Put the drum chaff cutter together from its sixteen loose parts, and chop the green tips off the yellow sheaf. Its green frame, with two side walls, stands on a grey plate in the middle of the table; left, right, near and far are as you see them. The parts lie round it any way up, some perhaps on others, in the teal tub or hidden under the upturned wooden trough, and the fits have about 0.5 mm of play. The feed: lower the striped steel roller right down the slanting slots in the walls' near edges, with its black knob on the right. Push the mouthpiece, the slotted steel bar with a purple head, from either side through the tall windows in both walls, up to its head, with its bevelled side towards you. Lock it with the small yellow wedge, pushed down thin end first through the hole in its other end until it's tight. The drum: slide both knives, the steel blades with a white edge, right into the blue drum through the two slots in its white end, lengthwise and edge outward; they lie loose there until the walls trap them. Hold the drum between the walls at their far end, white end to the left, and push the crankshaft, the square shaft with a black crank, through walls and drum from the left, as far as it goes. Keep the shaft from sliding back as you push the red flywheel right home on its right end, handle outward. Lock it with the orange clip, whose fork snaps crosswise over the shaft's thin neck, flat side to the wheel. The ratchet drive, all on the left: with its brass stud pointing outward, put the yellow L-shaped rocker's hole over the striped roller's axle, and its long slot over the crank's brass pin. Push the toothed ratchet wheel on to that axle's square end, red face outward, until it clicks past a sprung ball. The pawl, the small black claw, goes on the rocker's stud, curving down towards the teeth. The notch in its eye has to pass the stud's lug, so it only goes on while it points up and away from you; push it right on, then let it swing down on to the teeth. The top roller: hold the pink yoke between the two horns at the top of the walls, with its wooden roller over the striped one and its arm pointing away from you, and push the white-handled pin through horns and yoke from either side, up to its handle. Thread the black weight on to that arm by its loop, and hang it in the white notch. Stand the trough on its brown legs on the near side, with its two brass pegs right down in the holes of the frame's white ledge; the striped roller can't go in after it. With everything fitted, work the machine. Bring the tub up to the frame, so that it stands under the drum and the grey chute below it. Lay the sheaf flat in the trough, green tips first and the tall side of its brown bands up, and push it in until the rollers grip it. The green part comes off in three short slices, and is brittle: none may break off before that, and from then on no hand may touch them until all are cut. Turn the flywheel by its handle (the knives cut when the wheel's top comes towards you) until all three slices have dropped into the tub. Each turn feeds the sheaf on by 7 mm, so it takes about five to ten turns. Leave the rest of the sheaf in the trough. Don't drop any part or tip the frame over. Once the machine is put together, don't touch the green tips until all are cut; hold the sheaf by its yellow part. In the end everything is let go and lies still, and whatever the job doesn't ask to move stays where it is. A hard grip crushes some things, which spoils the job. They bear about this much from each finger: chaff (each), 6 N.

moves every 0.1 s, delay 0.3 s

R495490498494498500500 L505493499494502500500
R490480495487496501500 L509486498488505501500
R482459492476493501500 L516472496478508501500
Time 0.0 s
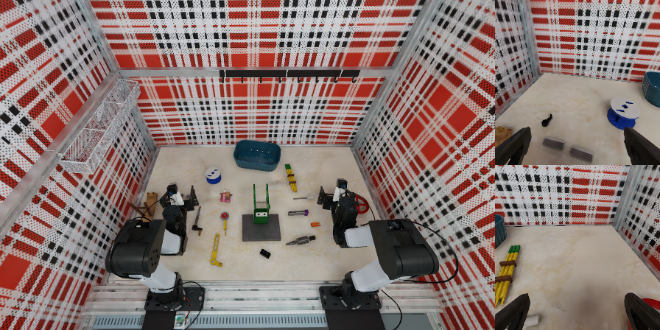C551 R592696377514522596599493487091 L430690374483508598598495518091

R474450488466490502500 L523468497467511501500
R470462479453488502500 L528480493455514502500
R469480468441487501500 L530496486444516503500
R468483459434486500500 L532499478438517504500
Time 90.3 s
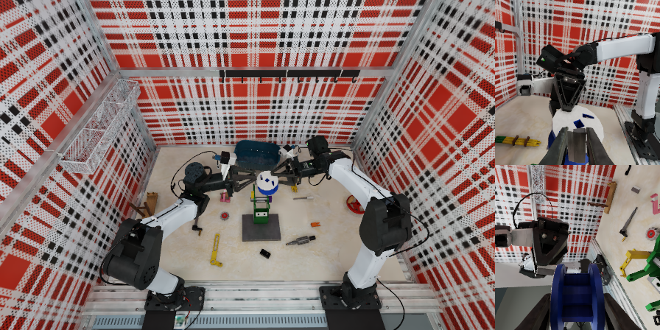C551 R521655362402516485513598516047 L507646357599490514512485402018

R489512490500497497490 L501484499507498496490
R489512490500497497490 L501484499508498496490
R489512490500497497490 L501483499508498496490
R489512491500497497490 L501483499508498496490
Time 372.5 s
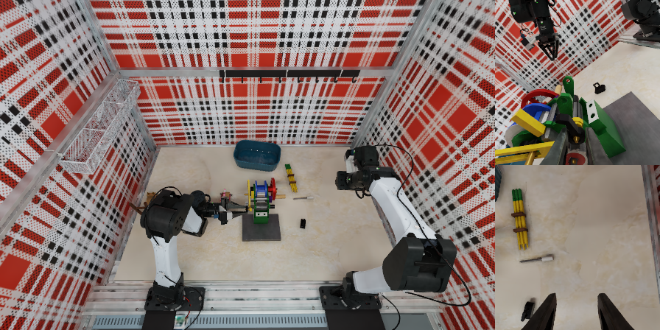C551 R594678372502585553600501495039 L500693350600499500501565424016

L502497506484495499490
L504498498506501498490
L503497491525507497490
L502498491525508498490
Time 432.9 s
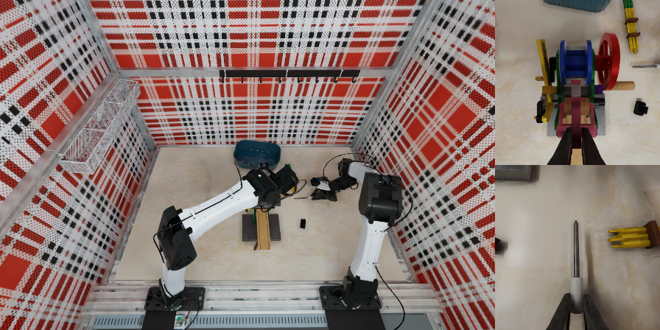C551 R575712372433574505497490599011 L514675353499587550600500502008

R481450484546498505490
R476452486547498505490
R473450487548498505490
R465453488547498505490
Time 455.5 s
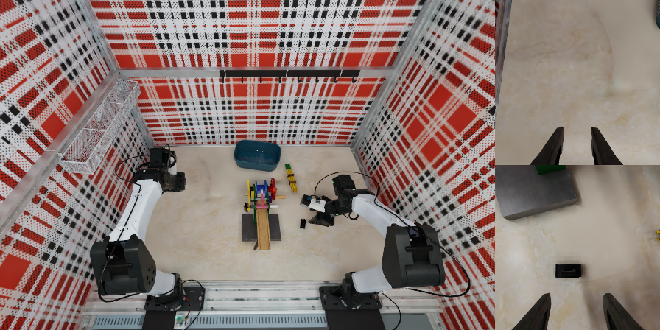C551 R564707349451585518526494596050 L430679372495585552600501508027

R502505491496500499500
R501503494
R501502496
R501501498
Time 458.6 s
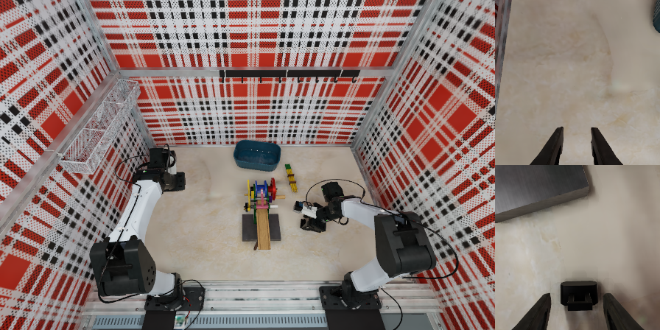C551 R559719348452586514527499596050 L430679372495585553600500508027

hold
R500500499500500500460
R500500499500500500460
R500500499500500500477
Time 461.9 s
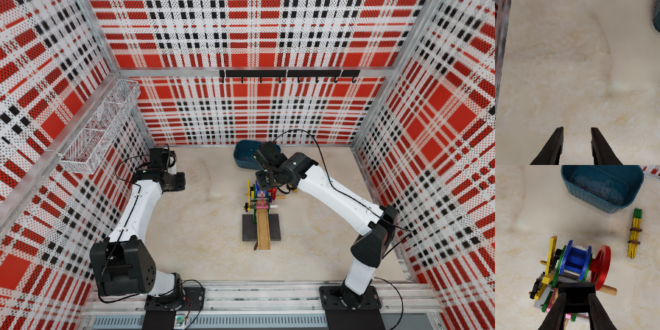C551 R513667367490583555598499520020 L430679372495585553600500508027

R506506506508511503490
R503500507509507504490
R500487508510504505490
R499478509510503506490
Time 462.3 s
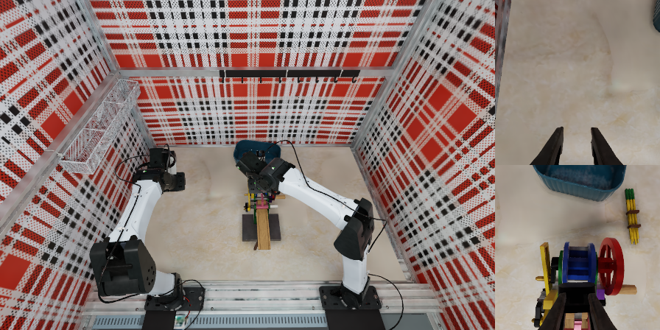C551 R514677367501584553600496505020 L430679372495585553600500508027

R500477511509503505490
R501476510509503505490
R501476510509503505490
R501476510509503505490
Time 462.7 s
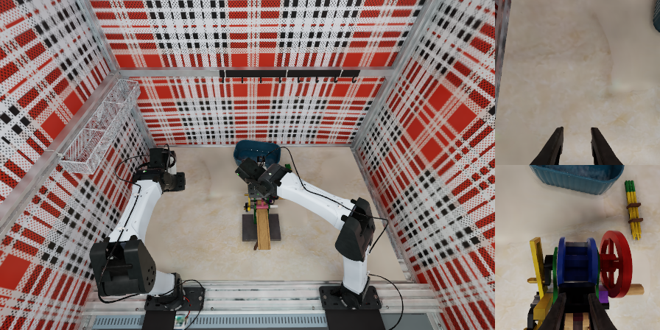C551 R513680366501584554600496504020 L430679372495585553600500508027

R502478509508503504490
R503484506505502502490
R502491504503501501490
R500497502
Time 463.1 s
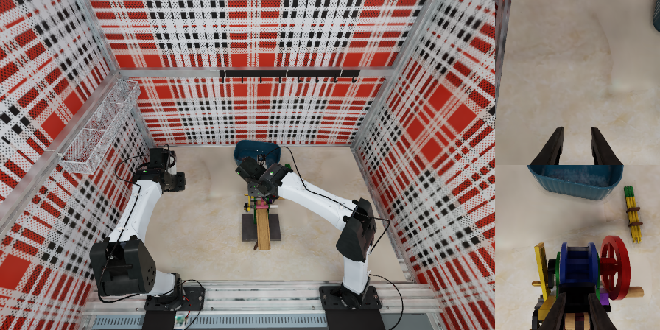C551 R513675368499581559600499502020 L430679372495585553600500508027

R499498501
hold
hold
R499502500499500500490
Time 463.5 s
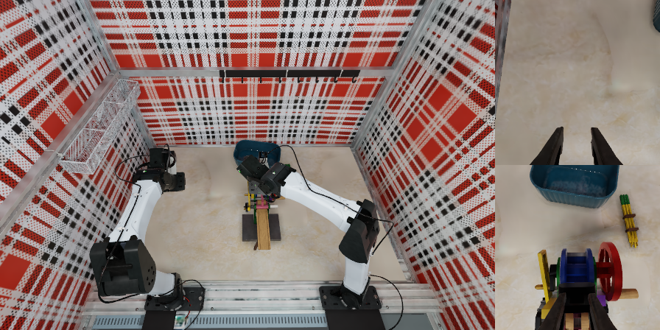C551 R513674368499580560600500501020 L430679372495585553600500508027

R499505499498500499490
R499507498
R499511497496500498490
R500514496495500498490
R501515497495500498490
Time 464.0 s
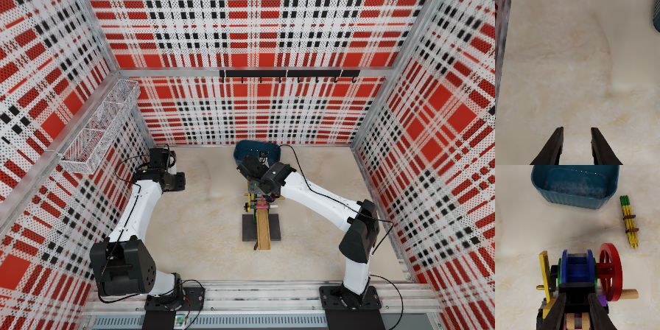C551 R513673368499579561600500501020 L430679372495585553600500508027

R500515497495500498490
R499515496495500498490
R499515496495499498490
R499515496495499498490
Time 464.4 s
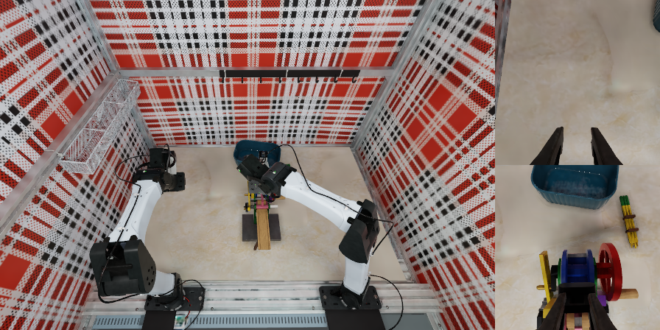C551 R513673368499579561600500501020 L430679372495585553600500508027

R499515496495499498490
R499515496495499498490
R499514497496499498490
R499511498497500498490
R500506498
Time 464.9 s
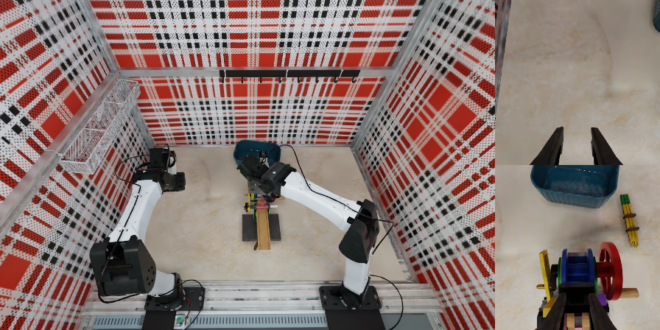C551 R513674368499580560600500501020 L430679372495585553600500508027

R501503499
hold
hold
hold
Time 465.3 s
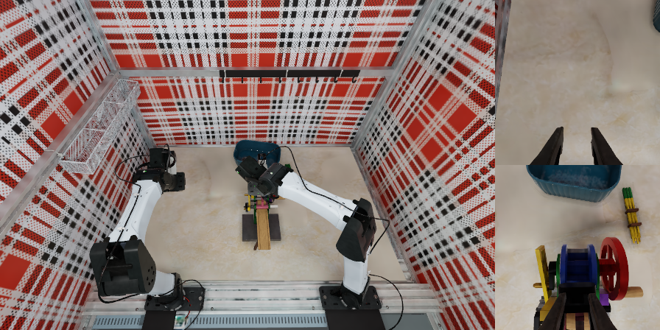C551 R513677367501582557600499501020 L430679372495585553600500508027

R501501500
R501503500
R502505499497500499490
R502505498494500500490
R501500497492500500490
R501495497491500500490
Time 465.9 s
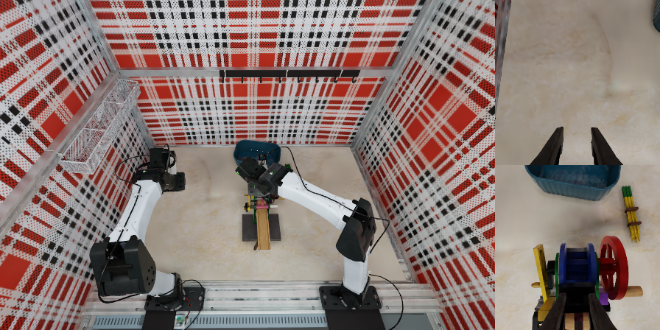C551 R513678367501583556600498501020 L430679372495585553600500508027

R501492498493500501490
R502493494495500501490
R502497491496500500490
R501498490
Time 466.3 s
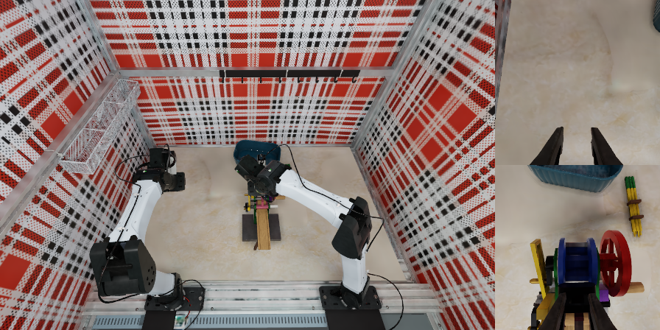C551 R513678367501586550600498502020 L430679372495585553600500508027

R500496493
R500495495
R500495493
R500495494
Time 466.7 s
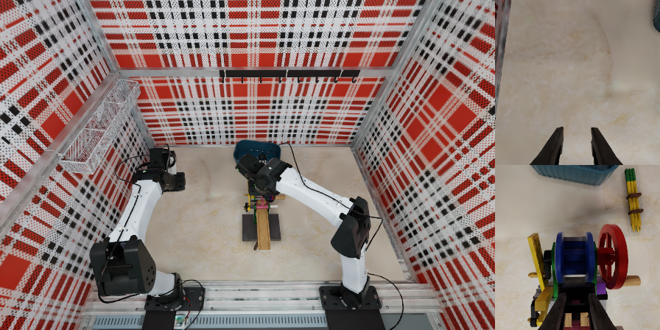C551 R514678365502588547600497501020 L430679372495585553600500508027

R499495494
R500495495
R500495495
R500495495
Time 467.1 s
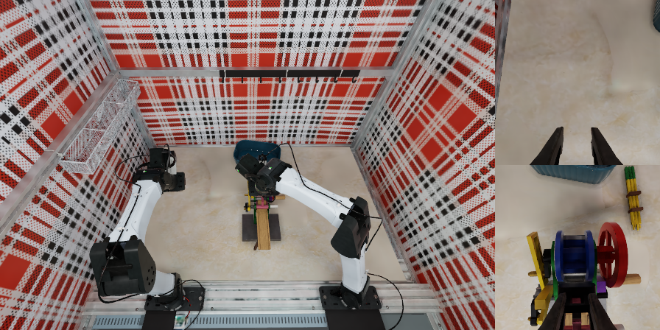C551 R514679364502588547600498500020 L430679372495585553600500508027

R500495495
R501495496
R501494497
R502493499
R501494499
R500495500
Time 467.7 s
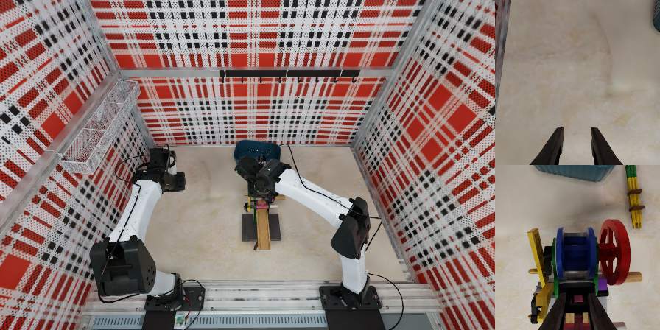C551 R514679363502589546600497501020 L430679372495585553600500508027

hold
hold
hold
R499504501
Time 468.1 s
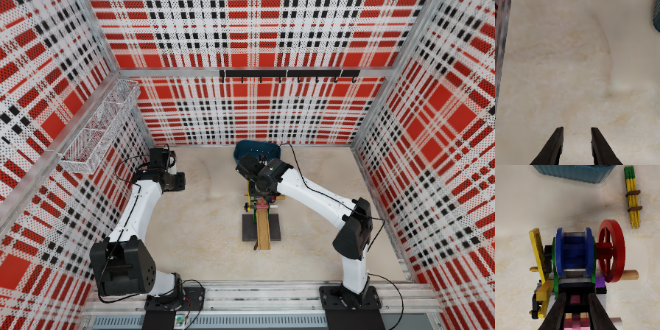C551 R514677363501588547600498501020 L430679372495585553600500508027

R499506501
R499508501
R499509501
R498508502
R498507502
R498503502
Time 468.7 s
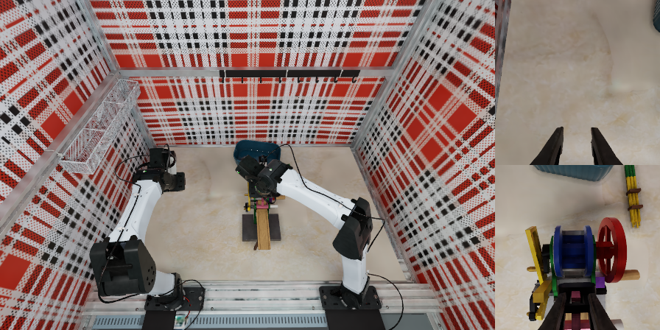C551 R514679363502589546600497501020 L430679372495585553600500508027

R498502502
R498502501
R498502502
R498502501
